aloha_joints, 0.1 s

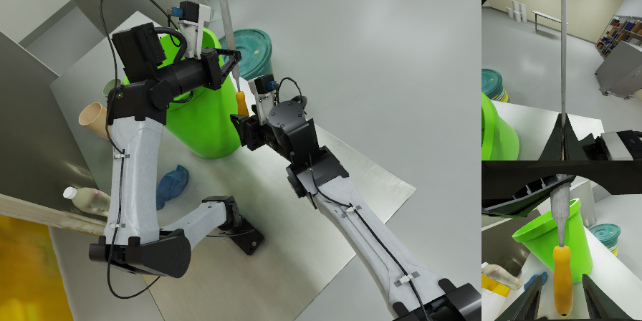R joints 68 136 122 7 -17 21, 221 352 268, 10 99 -12, 91 -14 -40, 61. L joints 38 57 75 -46 42 4, 279 387 374, 93 -12 -36, -2 -96 26, 4. Camera 52 1 707, 14 53 -84, 65 -69 -32
[0.668, 1.001, 1.310, -0.810, 0.730, 0.065, 0.04, 1.180, 2.374, 2.134, 0.114, -0.290, 0.373, 0.66]

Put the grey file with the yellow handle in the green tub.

[0.673, 0.997, 1.314, -0.808, 0.753, 0.074, 0.00, 1.175, 2.340, 2.076, 0.139, -0.295, 0.372, 0.76]
